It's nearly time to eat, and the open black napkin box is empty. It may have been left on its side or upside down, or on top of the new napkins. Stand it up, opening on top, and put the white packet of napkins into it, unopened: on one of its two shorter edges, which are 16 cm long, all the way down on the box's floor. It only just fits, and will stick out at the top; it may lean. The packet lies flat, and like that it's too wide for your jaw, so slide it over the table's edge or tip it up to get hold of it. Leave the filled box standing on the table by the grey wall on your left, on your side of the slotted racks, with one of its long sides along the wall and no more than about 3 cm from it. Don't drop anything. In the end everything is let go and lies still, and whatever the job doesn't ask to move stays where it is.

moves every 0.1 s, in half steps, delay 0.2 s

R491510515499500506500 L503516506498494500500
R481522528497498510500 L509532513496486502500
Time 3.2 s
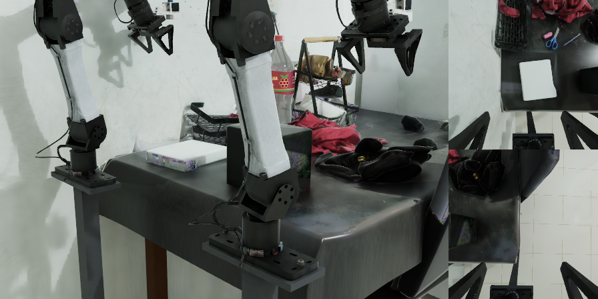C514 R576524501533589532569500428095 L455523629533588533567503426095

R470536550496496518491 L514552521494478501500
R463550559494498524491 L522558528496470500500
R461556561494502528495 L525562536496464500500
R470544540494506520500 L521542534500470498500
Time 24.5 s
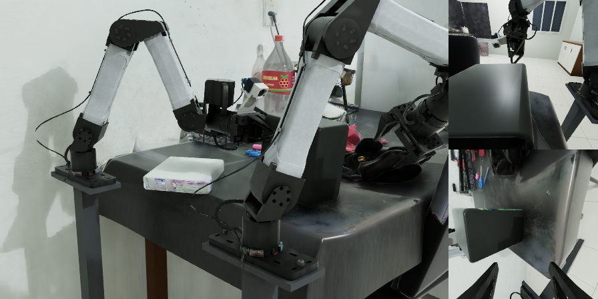C514 R582566511460567562546573450065 L530564542573506432432495426004

L500474498501500486496
L500476498501500486496
L500476500501500488496
L500482500501500490496
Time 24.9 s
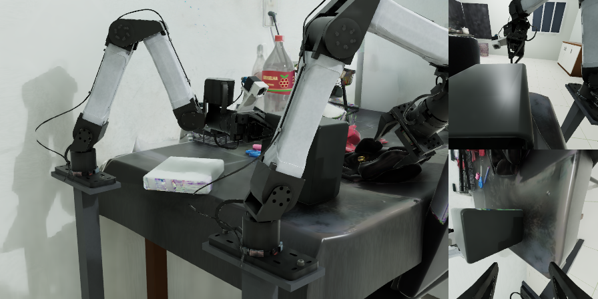C514 R582566511460567562547573450065 L530562542573505432432495426004

L500490500
hold
hold
L502506500
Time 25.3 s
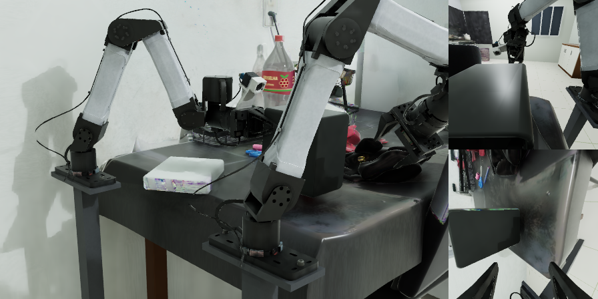C514 R582566511460567562547573450065 L530559542574502432432498426004

L502506500
L500506500
L502506500
L500506500
L500506500
L502504500
L500506500
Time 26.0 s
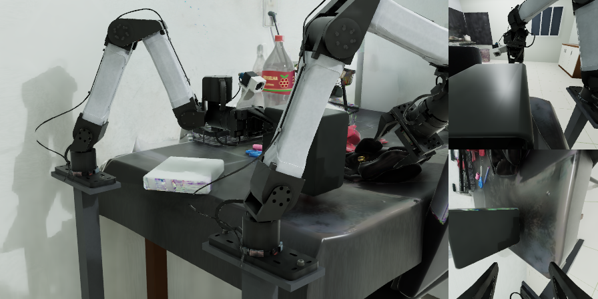C514 R582566511460567562547573450065 L530559542574501432432499426004

L495496510499498506496
L490486517499494512496
L481468538500488522496
L469454558499482530496
L460462571501476540496
L457486575500474550496
L458520573499474560496
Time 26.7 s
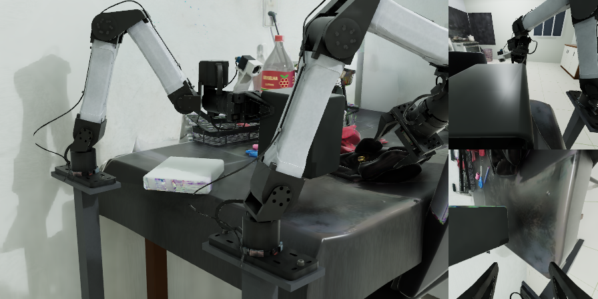C514 R582566511460567562547573450065 L527547546576502435435499424004

L458538573496474566496
L459538575496472566496
L457520575497472562496
L453506576497472558496
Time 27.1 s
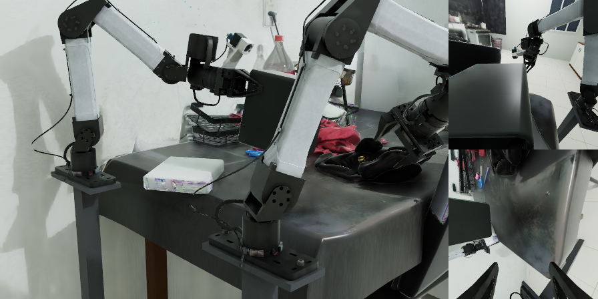C514 R582566511460567562547573450065 L521540557582515445447489416004

L449504578497472556496
L443512577497474558496
L439522577497474562496
L447534552495482552496
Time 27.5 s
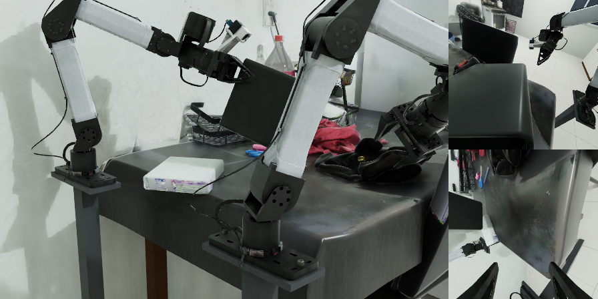C514 R582566511460567562547573450065 L517535570585531459463480409004

L442536549493480554496
L435534551491480555496
L444526545492482547496
L443526553494480548496
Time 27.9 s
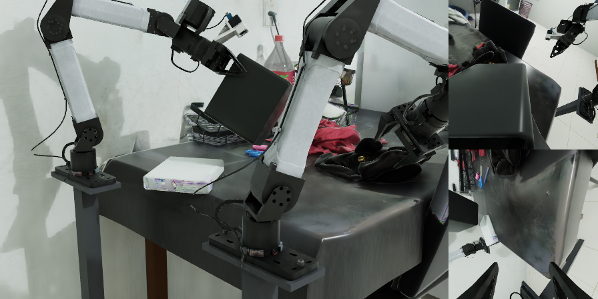C514 R582566511460567562547573450065 L512534581582548469479475406004

L439542555491478553496
L446548543490482549496
L443556551489480553496
L437562553487478557496
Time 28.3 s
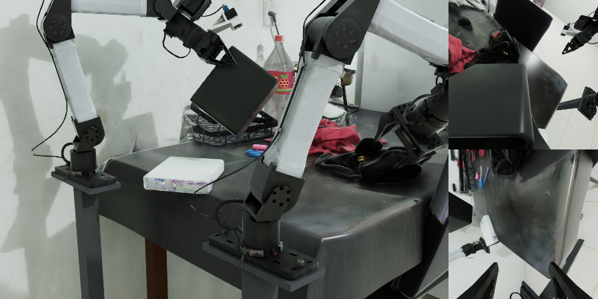C514 R582566511460567562547573450065 L506530591579558479493474404004

L444558543486482551496
L440558547487478553496
L434562546485478557496
L441558537486482551496
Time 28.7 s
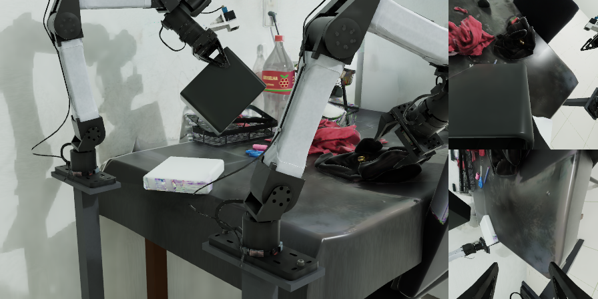C514 R582566511460567562547573450065 L501531601571569488508475404004

L434564544485478553496
L428570544483478557496
L435564534484480551496
L432570538483478553496
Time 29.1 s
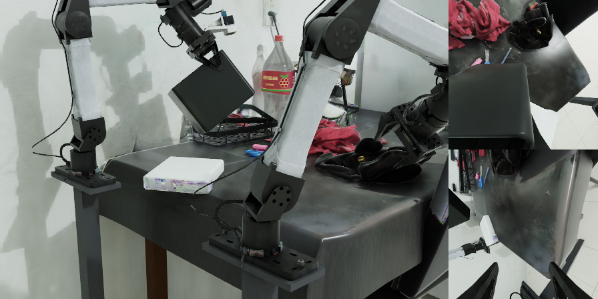C514 R582566511460567562547573450065 L497534610561579495522477405004

L426574538481476557496
L431568532481478553496
L427574536481476553496
L421578535481476555496
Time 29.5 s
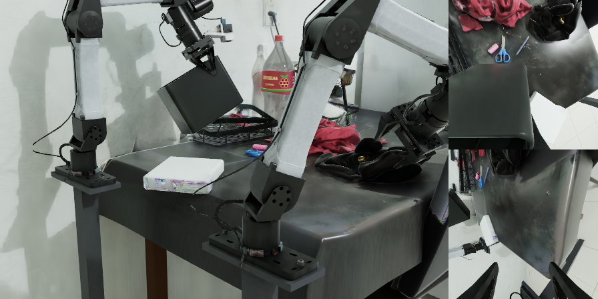C514 R582566511460567562547573450065 L492538620549587501536482408004

L425572528479478552496
L425578532479476554496
L421582529479474556496
L422578525479474554496
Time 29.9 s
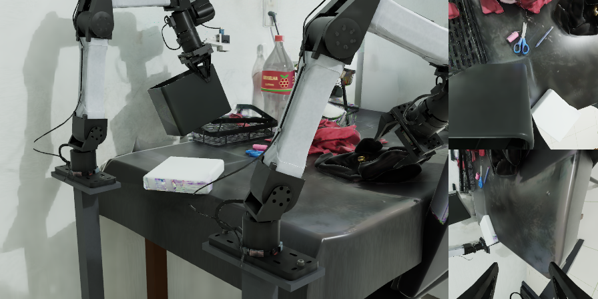C514 R582566511460567562547573450065 L487544630536593506547488413004

L418584525479472554496
L409600530477468560496
L403608534477466562496
L403608532479468560496
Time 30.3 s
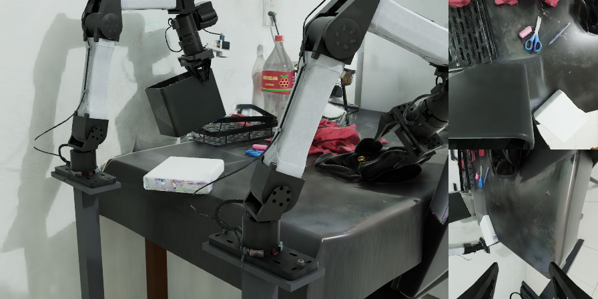C514 R582566511460567562547573450065 L486547636529595507552491415004

L401608526479470560496
L403612512477472558496
L423596487476482546496
L436584474477486536496
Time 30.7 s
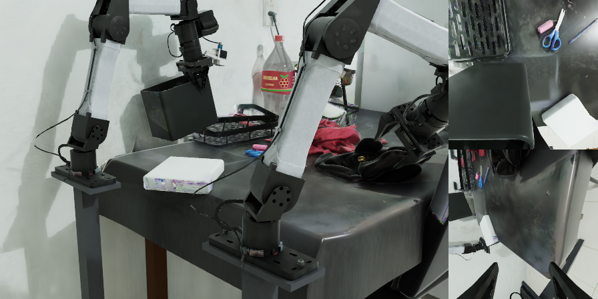C514 R582566511460567562547573450065 L482554644517598510561497421004

L446582473477488530496
L450580472477490528496
L450574472478490526496
L450568474480490526496
